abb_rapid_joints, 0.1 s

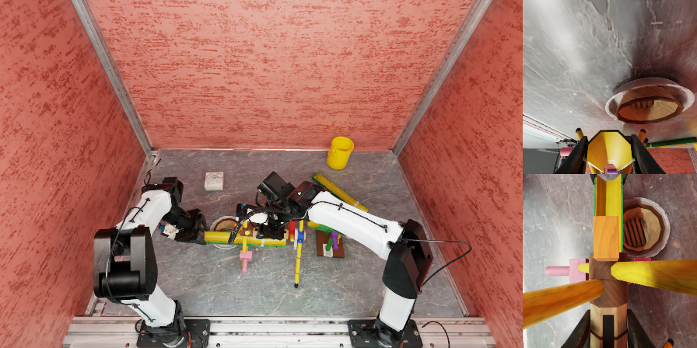R joints 49 106 93 -54 -17 -32, 249 58 157, 3 47 -88, 100 -9 -2, 28. L joints 4 94 64 -65 28 -80, 263 242 91, -6 -48 -88, 100 -10 -2, 40. Camera -116 61 883, 63 -1 -77, 0 -100 1
T_ROB_R: MoveAbsJ [49.0,105.6,92.5,-53.8,-17.1,-31.9], vmax, fine, tool0;
T_ROB_R: g_MoveTo 27.8;
T_ROB_L: MoveAbsJ [3.7,94.1,64.0,-65.2,28.4,-79.9], vmax, fine, tool0;
T_ROB_L: g_MoveTo 39.7;

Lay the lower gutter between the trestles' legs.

T_ROB_R: g_MoveTo 0.0;
T_ROB_L: MoveAbsJ [2.1,93.6,63.4,-63.9,28.8,-82.0], vmax, fine, tool0;
T_ROB_L: g_MoveTo 0.0;
